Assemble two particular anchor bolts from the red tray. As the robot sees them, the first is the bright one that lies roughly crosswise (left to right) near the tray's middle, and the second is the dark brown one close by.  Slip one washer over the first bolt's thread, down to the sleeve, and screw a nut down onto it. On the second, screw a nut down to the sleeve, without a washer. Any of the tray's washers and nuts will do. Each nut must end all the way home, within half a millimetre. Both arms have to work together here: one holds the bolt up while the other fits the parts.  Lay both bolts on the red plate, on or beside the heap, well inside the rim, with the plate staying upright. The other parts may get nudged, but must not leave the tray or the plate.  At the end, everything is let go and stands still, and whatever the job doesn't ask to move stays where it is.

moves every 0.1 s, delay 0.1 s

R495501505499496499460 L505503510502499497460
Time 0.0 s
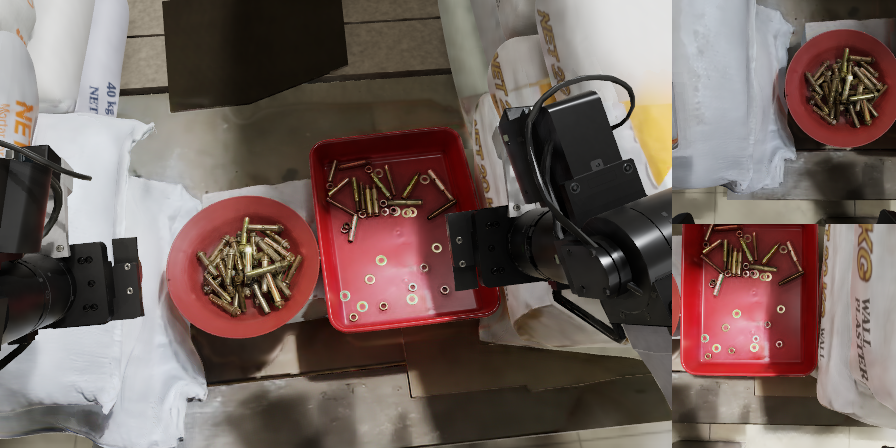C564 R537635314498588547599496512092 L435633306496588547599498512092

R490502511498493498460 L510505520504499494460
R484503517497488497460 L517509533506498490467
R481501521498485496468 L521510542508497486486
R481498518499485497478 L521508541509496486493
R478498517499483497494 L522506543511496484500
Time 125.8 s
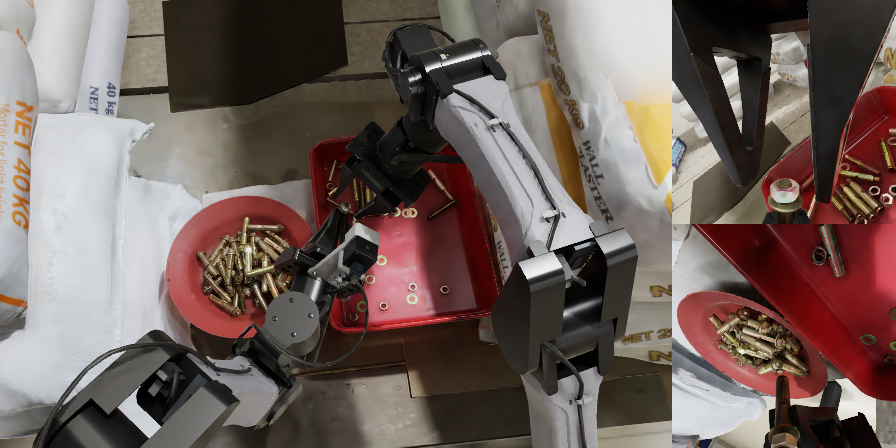C564 R498670342450586487578538450035 L495675345529501596583550474009

R500502502547429510500
R500502501547429510500
R500502501547429510500
R499502501547429510500
R499502501547428510500
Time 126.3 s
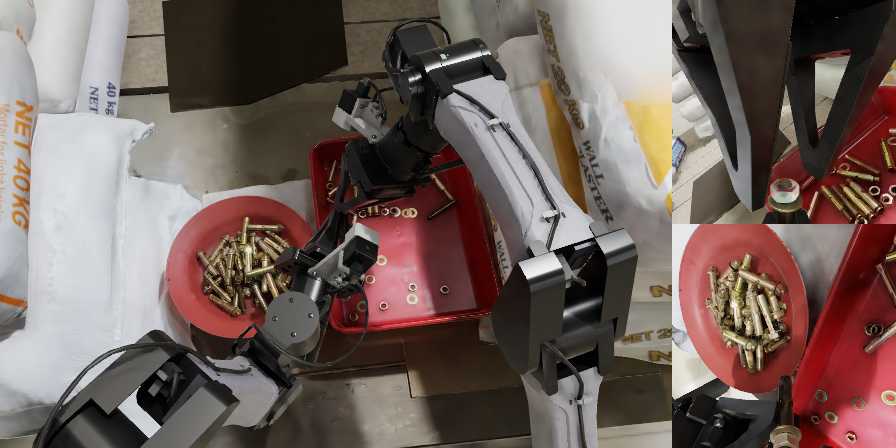C564 R499671343447584490572551547035 L495675345529501596583550474009

R499502501547428510500
R500502501547428510500
R500502501547429510500
R500502501547429510500
R500502501534448507500
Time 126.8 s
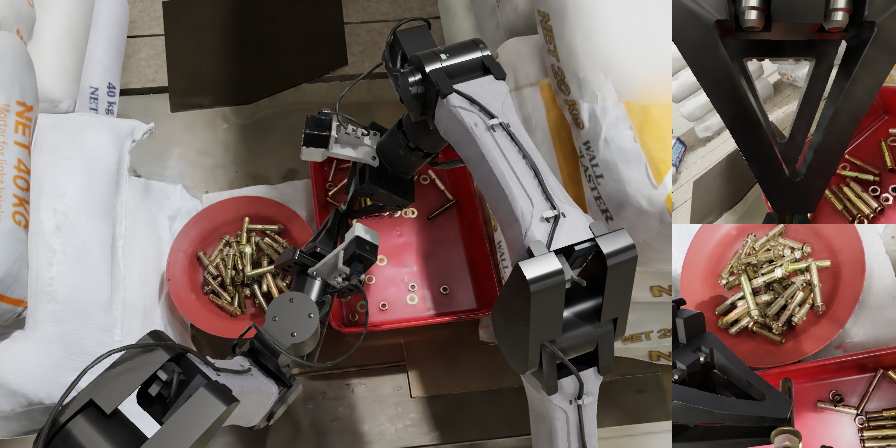C564 R499672345444582489498512599035 L495675345529501596583550474009

R499502500521468505500
R499502500511483502500
R499502500505492501500
R499502500503496501500
hold
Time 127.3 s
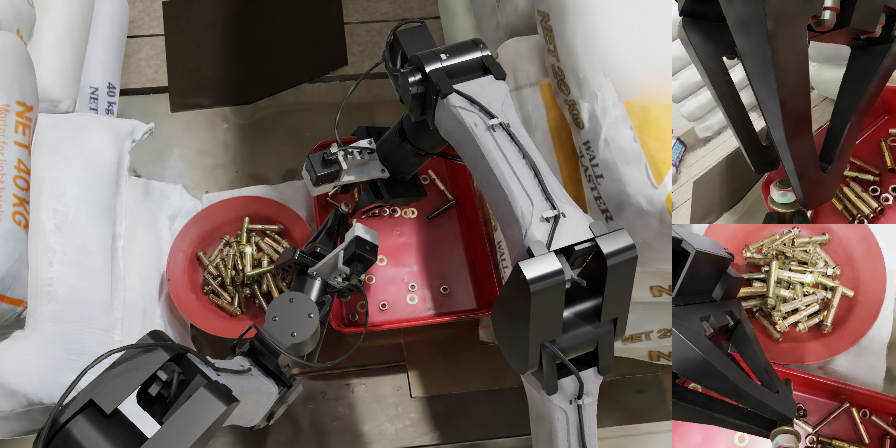C564 R498672346443581487464489593035 L495675345529501596583550474009

hold
R499500502
R499500503
R499500503
R499500502
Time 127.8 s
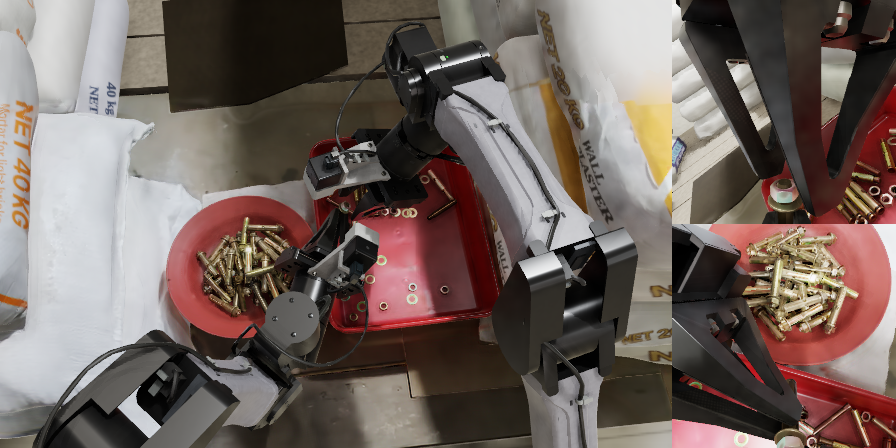C564 R499672345443581487462488592035 L495675345529501596583550474009

hold
hold
hold
hold
hold
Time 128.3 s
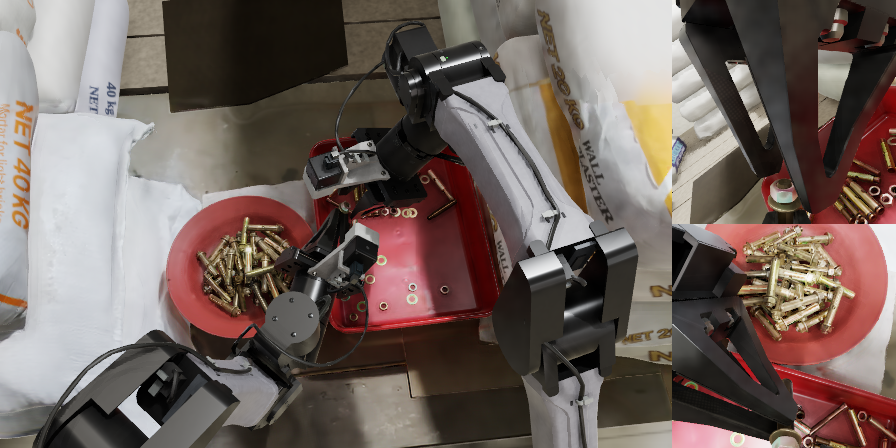C564 R498672346443581488462487592035 L495675345529501596583550474009

R500499500499500500466
R500500500499500500466
R500500500499500500486
R500500499499500500488
R500500499486519497488
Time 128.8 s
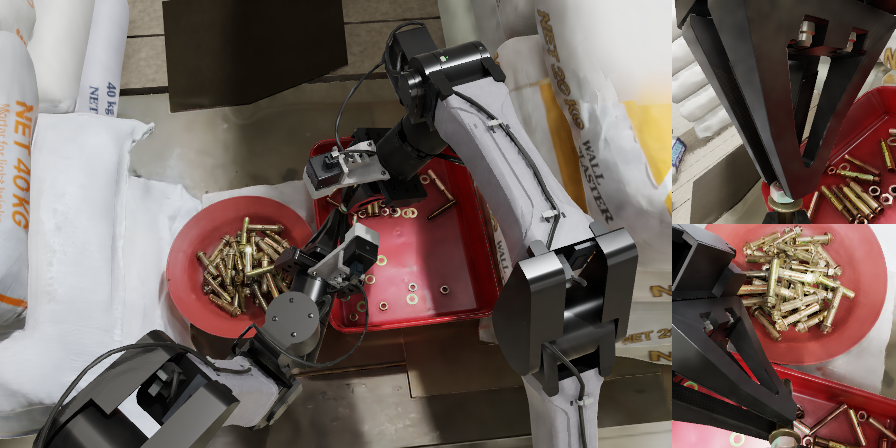C564 R498672346443581488462487592012 L495675345529501596583550474009

R500500499474539495488
R500500499463555492490
R500500499457564491490
R500500499454568490490
R500500499453571490490
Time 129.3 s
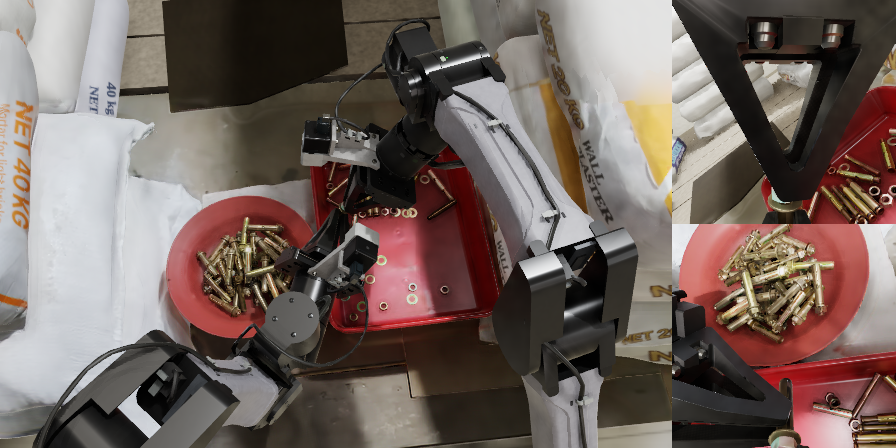C564 R499672345444582490510519598013 L495675345529501596583550474009

R499500500453572490490
R500500500452572489490
R500500500452572489490
R500500501452572489490
R500500501452573489490
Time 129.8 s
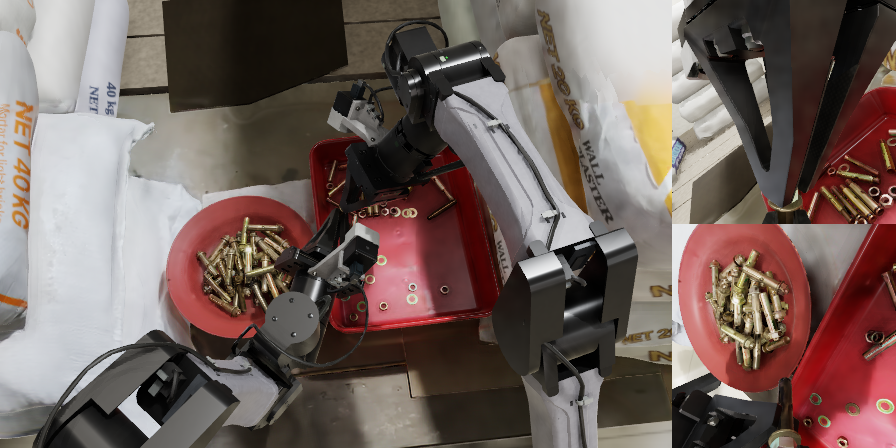C564 R499672342447584490577552536013 L495675345529501596583550474009

R500500501452573489490
R500501501452573489490
R500501502452573489490
R500501502452573489490
R500501502452573489490
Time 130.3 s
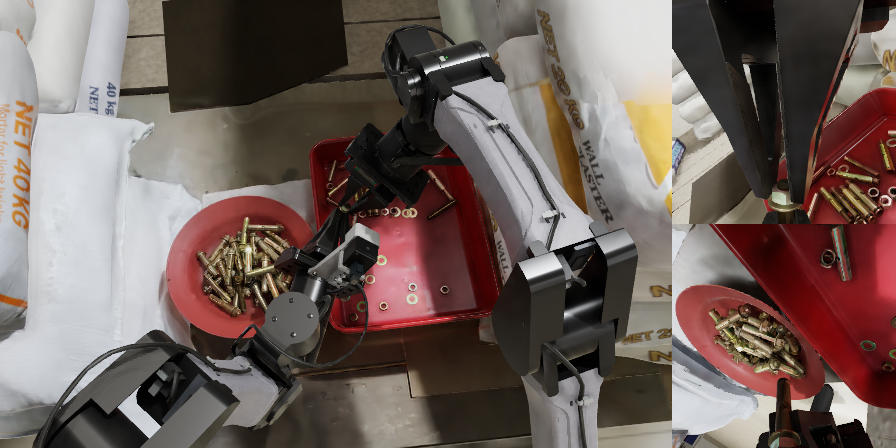C564 R497670342450585486573533440013 L495675345530500595583549474009

R501501502451573489490
R501502502451574489490
R501502502463554492490
R500502501476535494490
R500502500486519496490
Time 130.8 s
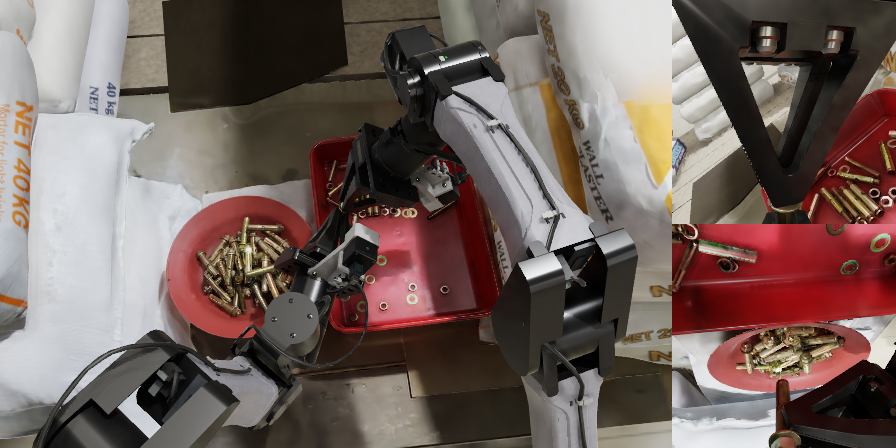C564 R495670343449584483510486401013 L495674345530500596583549474009

R500502500491511498490
R501502501494507498490
R501502501495505498490
R500503500497503499490 L500502500
R500505500497502499490 L500504500
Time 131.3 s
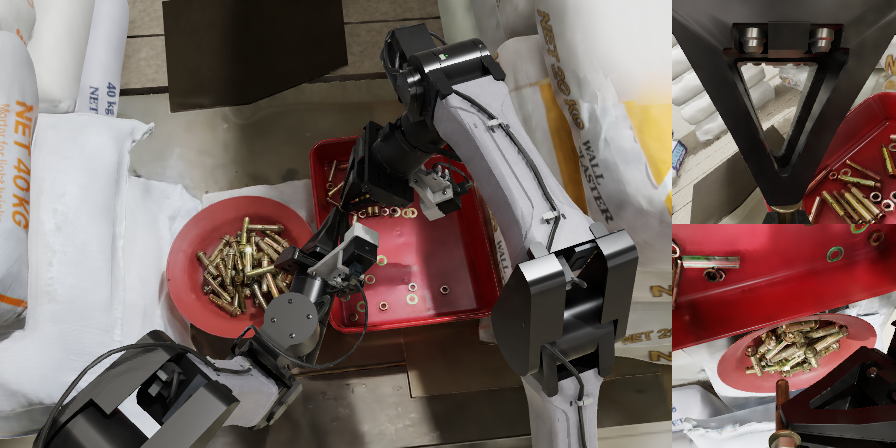C564 R495669343449584483498479402013 L495673345529499596583549475009

R500506500 L500505500
R500506500 L499505500
R500505500 L499505500
R500504500 L499504500
R500502500
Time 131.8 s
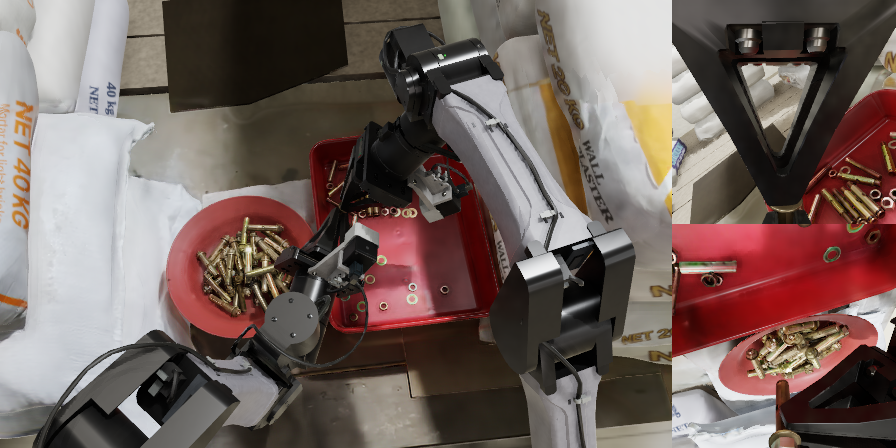C564 R495670343449584482495477403013 L495674345529500596583549474009

hold
hold
hold
R500500499501499501523
R501501499501499501523
R500501499513479503519
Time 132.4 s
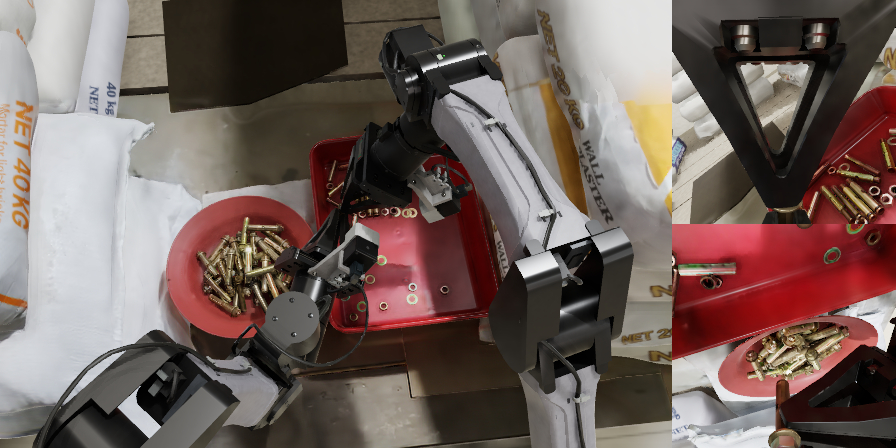C564 R495670343449584482495476403025 L495675345529502596583550474009

R501501499526460506500 L500496500
R501501499537444508500 L501496500
R501501499542436509500 L501496500
R501501499544432510500 L501496500
R501501499546430510500 L500496500
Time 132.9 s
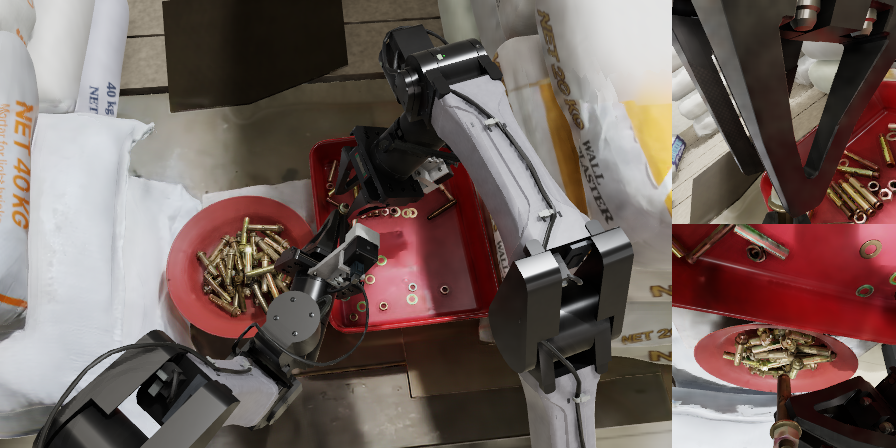C564 R496670342450585483537504407035 L495676345529502596582550474009

R500501499547429510500 L501496500
R500501499547428510500 L501496500
R500501499547428510500 L501496500
R501501499548428510500 L501496500
R501501499548428510500 L501496500
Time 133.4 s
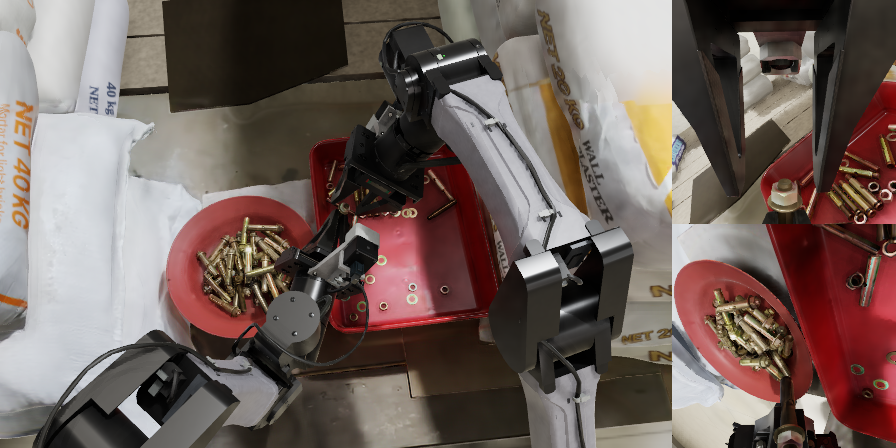C564 R498671342450586488586549488035 L495675345529502596583550474009

R500501499548427510500 L501498500
R500501499548427510500
R500501499548427510500
R500501499548427511500
R500501499548427511500
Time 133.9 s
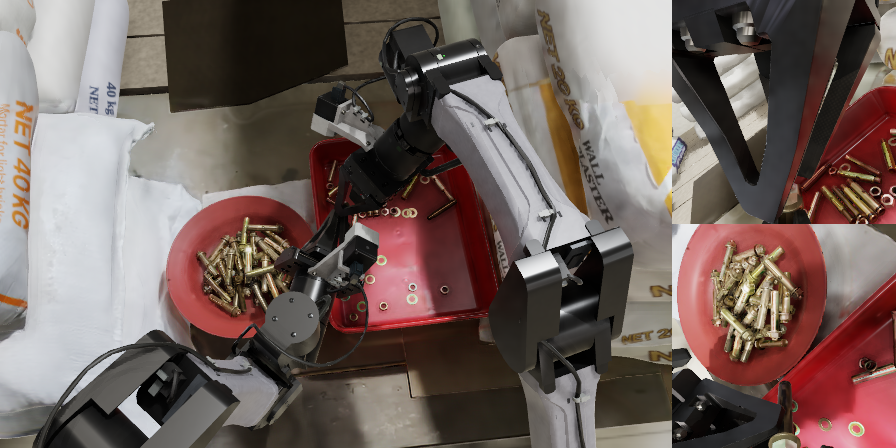C564 R499672344446583490548540578035 L495675345529501596583550474009

R500501498548427510500
R500501498548427511500
R500501498535447508500
R500501498522467505500
R501501498512483503500
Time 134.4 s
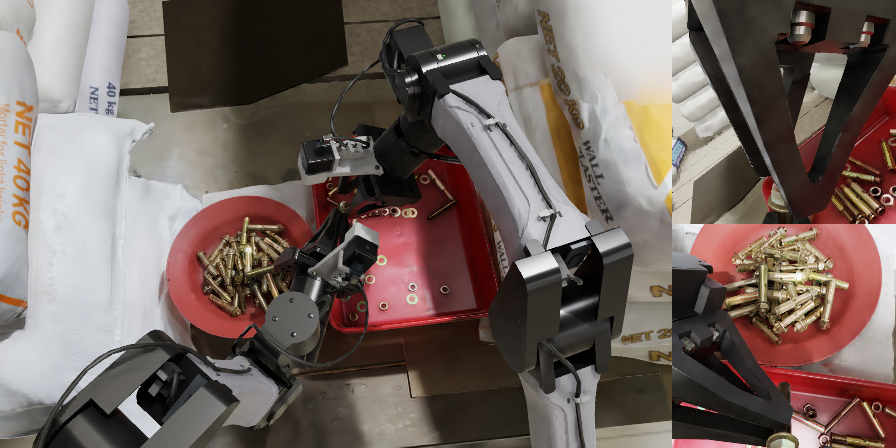C564 R498672346443581488472495596035 L495675345529501596583550474009

R501501498506491501500
R501501498504495501500
R501500499503497501500
hold
R500496502
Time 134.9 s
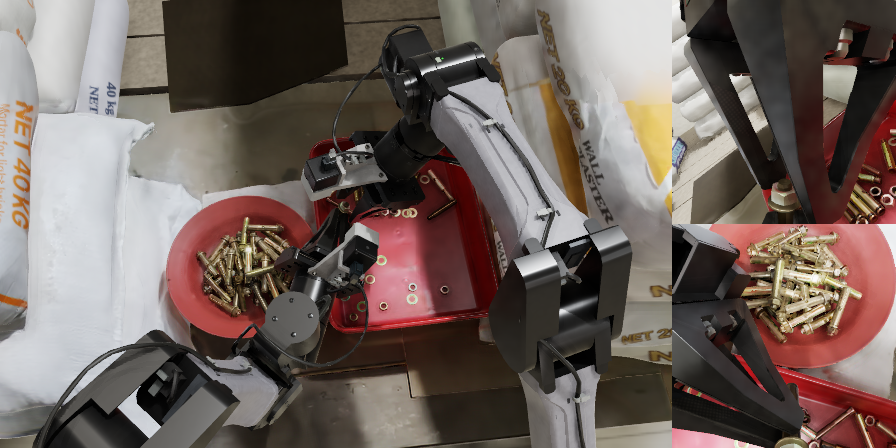C564 R498673345443581485462490592035 L495675345529501596583550474009

R499494503503500501500
R499494502
R499494501
R500494501
R500495500
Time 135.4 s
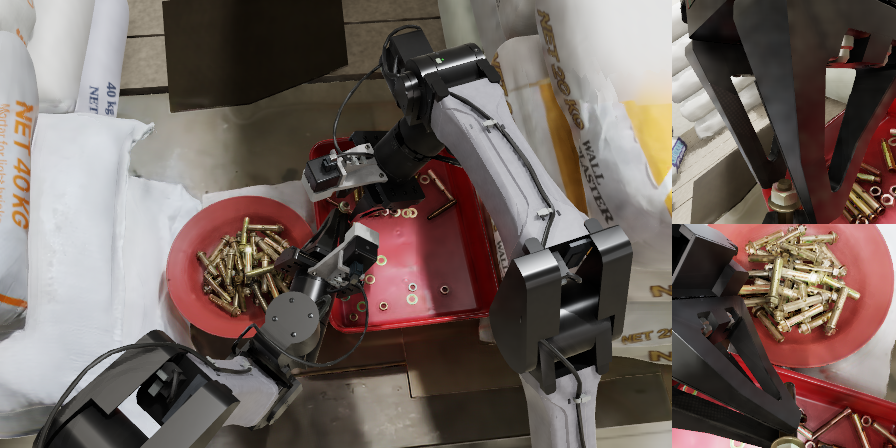C564 R498673346443581486461488591035 L495675345529501596583550474009

R500497499
hold
hold
hold
hold
R500500500499500500465
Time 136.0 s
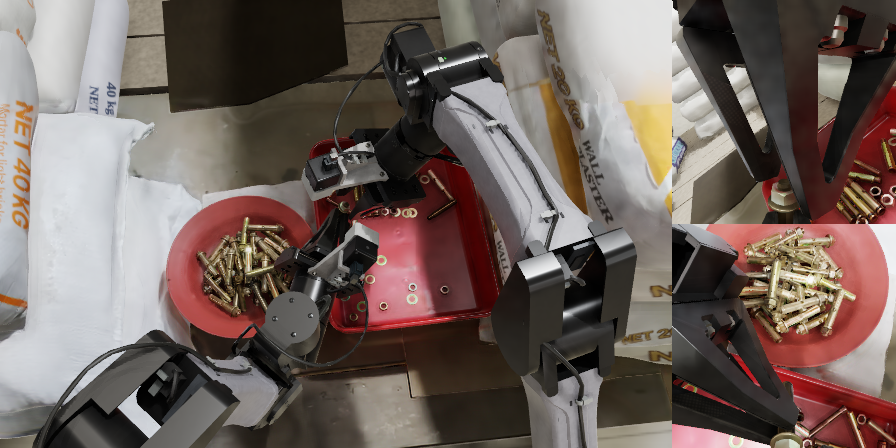C564 R498672346443581487461487591035 L495675345529501596583550474009

R500500500499500500465
R500500500499500500487
R500500500499500500489
R500500500486520497489
R500500500474539494489
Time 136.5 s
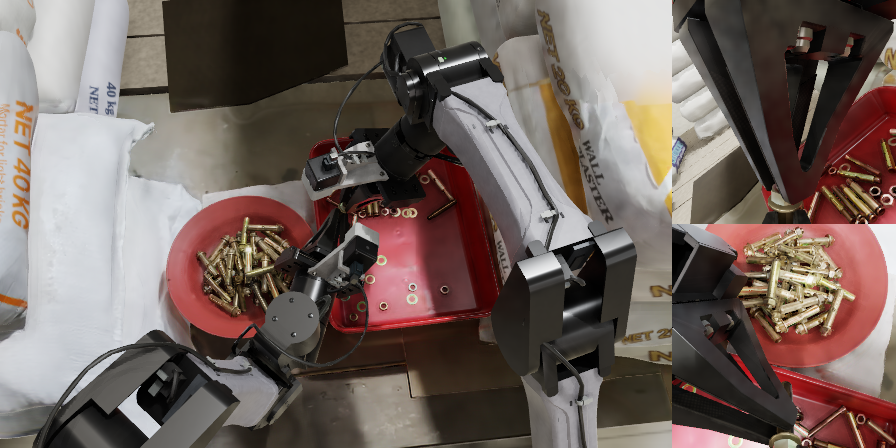C564 R498672346443581488462487592012 L495675345529501596583550474009

R500500500463556492490
R500500500457565491490
R500500500454569490490
R500500500452572490490
R500500500500500500490
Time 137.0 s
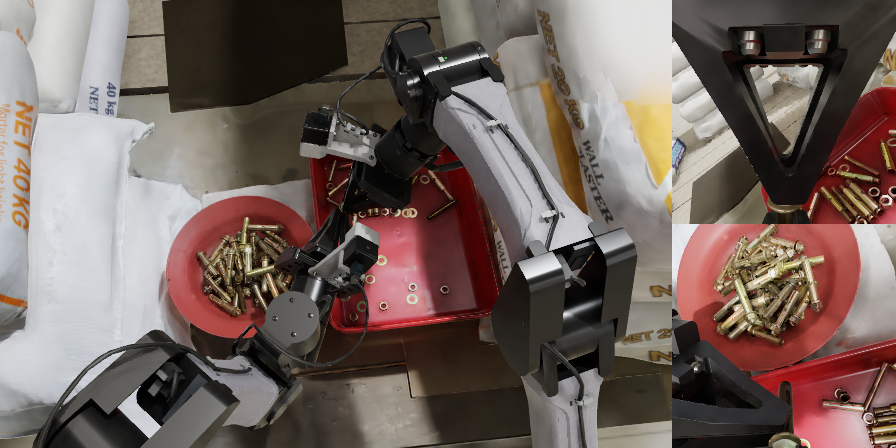C564 R499673345444582490514522597011 L495675345529501596583550474009

R500500500500500500490
R500500500503495501490
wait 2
R499500500500499500490
R499501500500498500490
R499501500487518497490
R499501500475537494490
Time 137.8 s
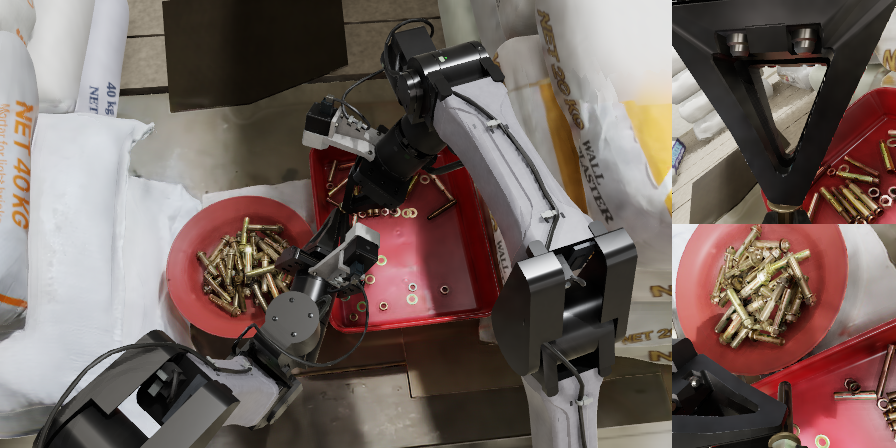C564 R499672344445583490530531590011 L495674345530501596583550474009

R499501500463555492490
R500500500500500500490
R500500500500500500490
R500500500503495501490
hold
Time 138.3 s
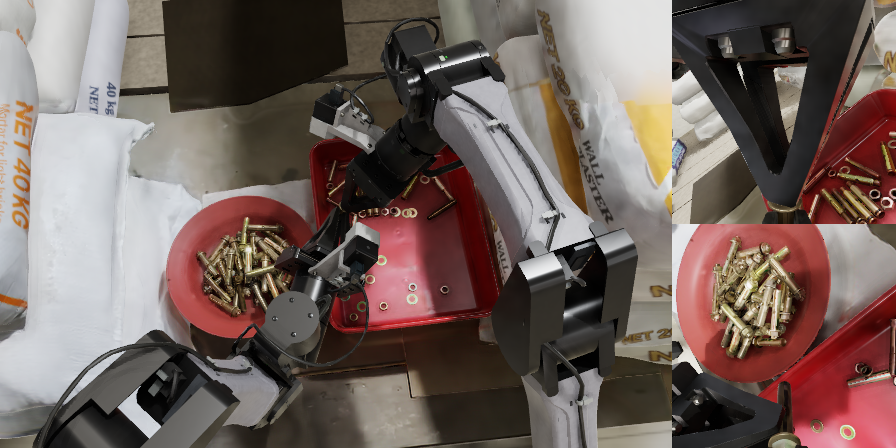C564 R499672344446583491550541577011 L495674345529500596583550474009

hold
R499501500501497500518
R499502500501496500518
R499501500501496500514
R500502499
R501502499
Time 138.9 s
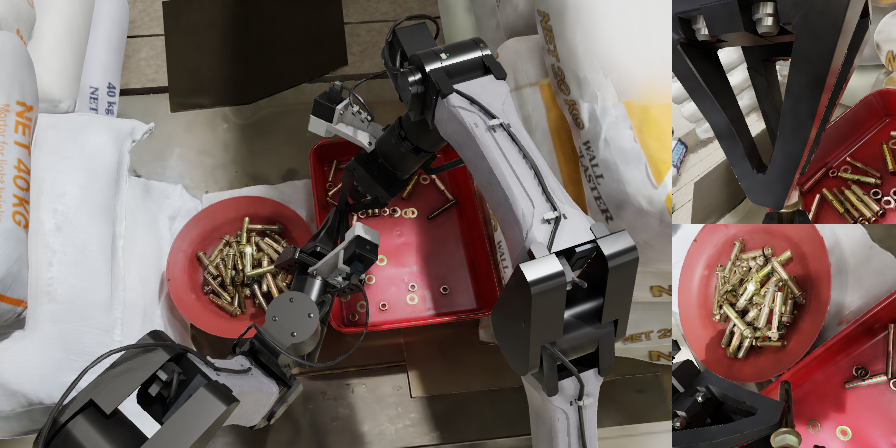C564 R499671344445583492547539579028 L495674345529500596583550475009

R502500499
R503496500
R504496500
R506496500497500499500 L497501501496501502491
R507497499495500498500 L494501503492501503491
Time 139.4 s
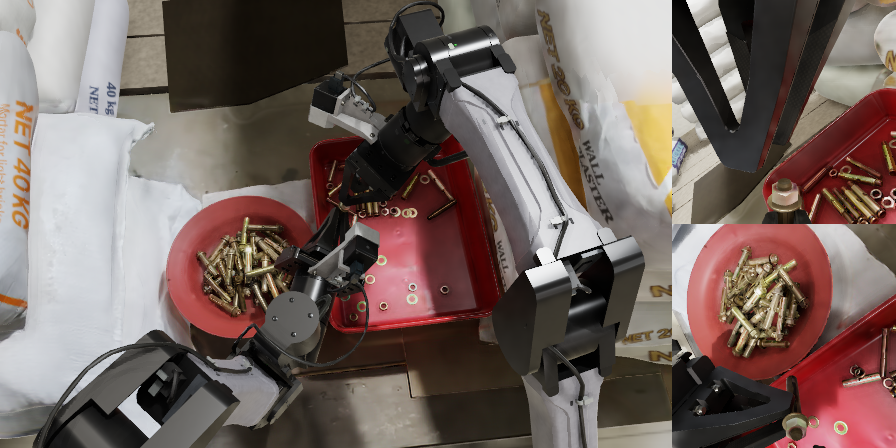C564 R499665345445583494546537581028 L495674345529501596583550475009

R512501500497499499500 L489501502486502504491
R516505500500499500500 L482493502483502504491
R520513500503496498500 L477489497480503502491
R521512501508493496500 L474494491476503503491
R518509507516489494500 L473505486472503504491
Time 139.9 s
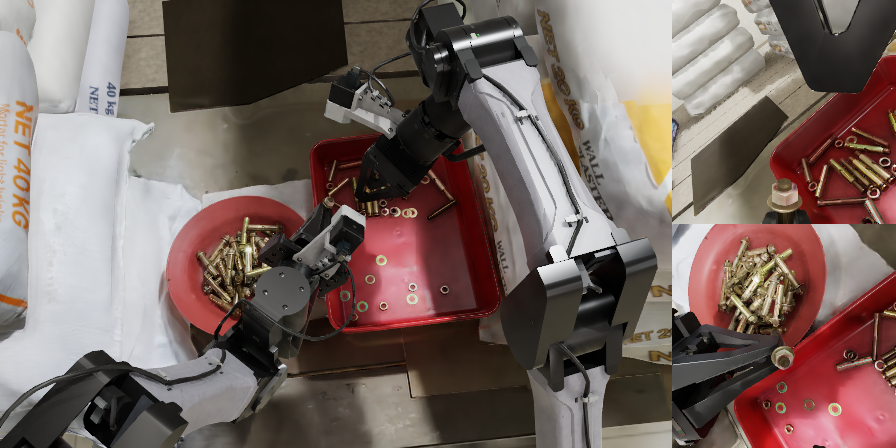C564 R505665344445583492545538580028 L489674347527518594581549467009

R517510511520486490500 L473513483470503505491
R517517514521483486500 L475514486469504505491
R518524517520482483500 L477510490470504505491
R519528517519481481500 L478505491471504504491
R520528517518481481500 L478503489471504504491
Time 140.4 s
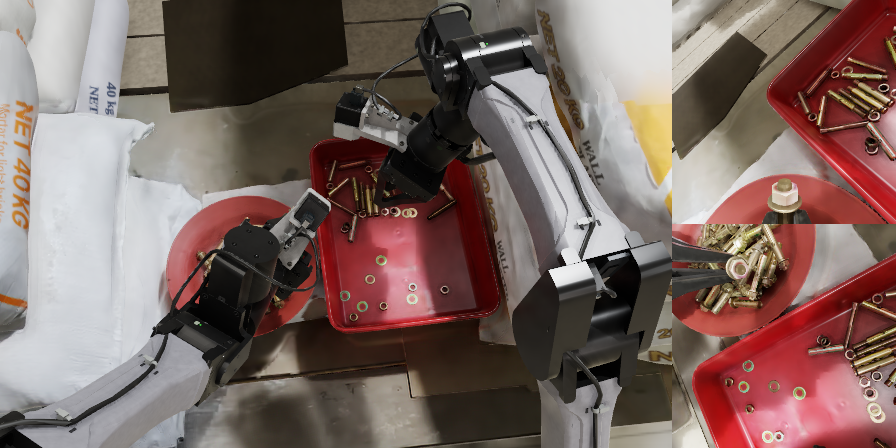C564 R511669346453588497533520592028 L477678344525551583578541452009

R520527516517480480500 L478503486470504503491
R518525516517480480500 L478503484470503503491
R518524515516479479500 L479506485470503503491
R519523515516479479500 L480512486469504504491
R520520516515479479500 L480519488467505505491
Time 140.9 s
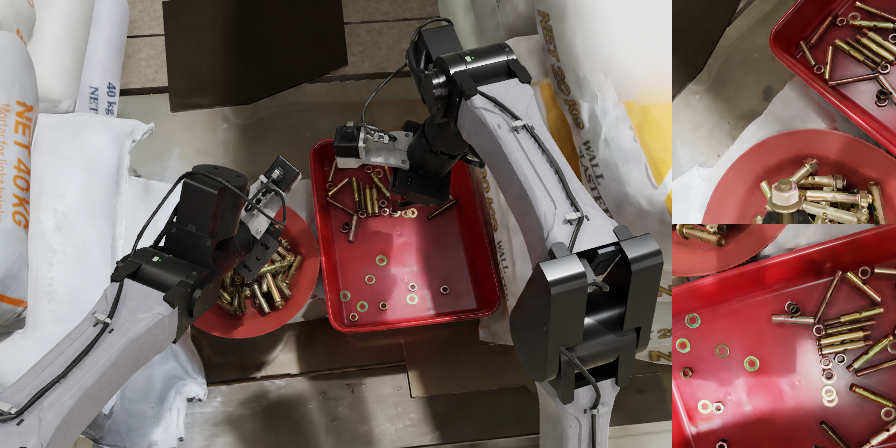C564 R517678350470595503512501599028 L468677345522574564578526443009

R521519516515479478500 L479522487466505506491
R520516516514479478500 L480520484467505505491
R521515515513479478500 L481519481468506504491
R521513516512479477500 L484521477472505502491
R522512516512480477500 L487523476476505501491
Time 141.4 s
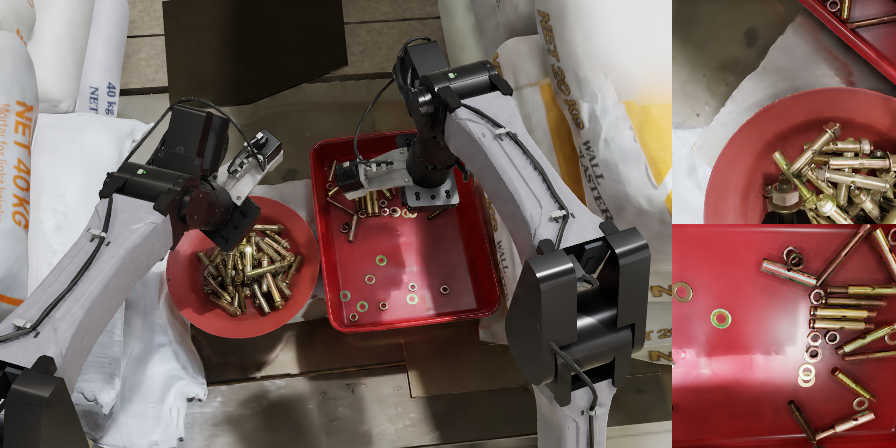C564 R522684353486599508488490599028 L461683348518590539577512437009

R522511515511480476500 L492522475482505499491
R522511514510480476500 L497519480487504498491
R521509515510480477500 L500510484492504498491
R521509516509481477500 L501506486493503498491
R520509515508485480500 L501506486493503498491
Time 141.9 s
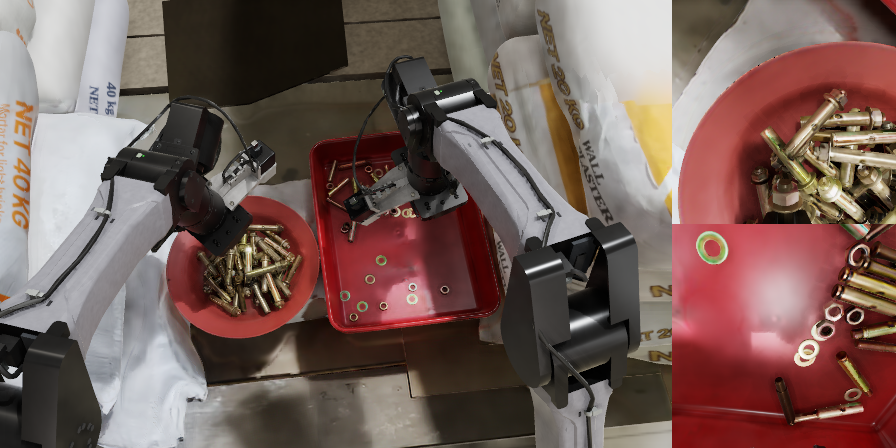C564 R528690357506599515459489591028 L457690345517596524576503435009

R516509515508489484500 L501505486493503498491
R514510512506492487500 L501505487493503498491
R511508511506495489500 L500505487493503498491
R510508510505497491500 L500504489495502498491
R510510508504498492500 L499502492496501499491
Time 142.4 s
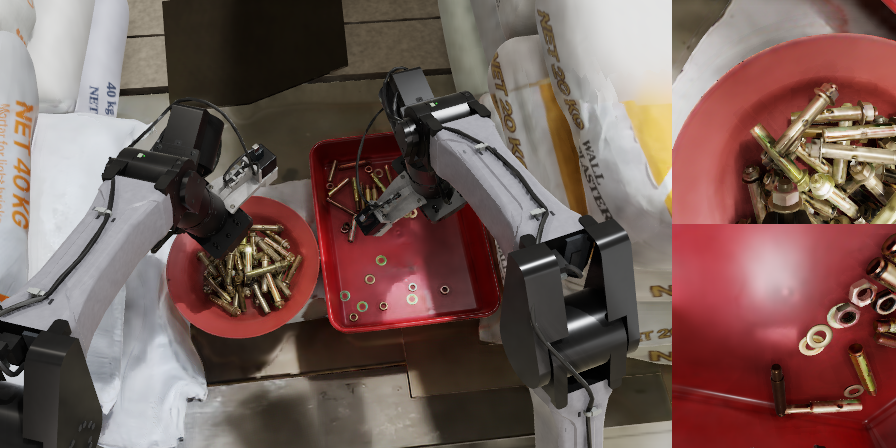C564 R531692360514597520447490584028 L457691344519596521574500433009

R510512507504499493500 L500501495
R510514506503500493500 L500500497
R510513506503500493500
R509510506503500493500
R508510504502500493500
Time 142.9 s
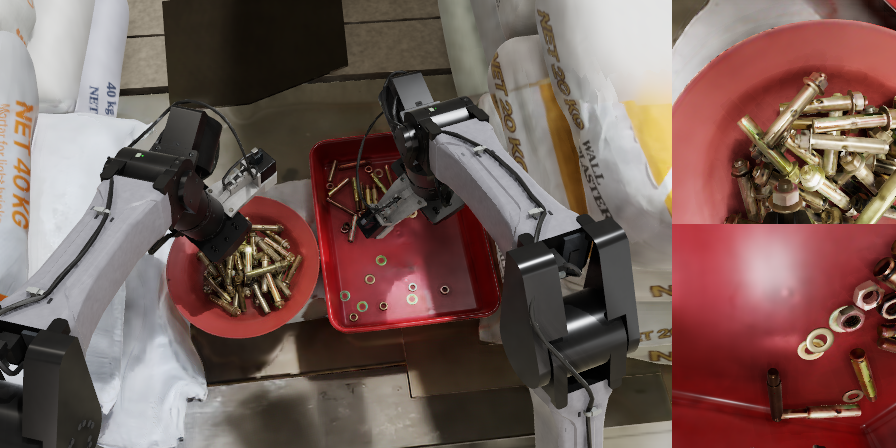C564 R531694360514597522445490583028 L457691342520596518574497433009

R508510504502501493500
R508510503502501493500
R508510503502501493500
R508509502501501494500
R506507502501501496500
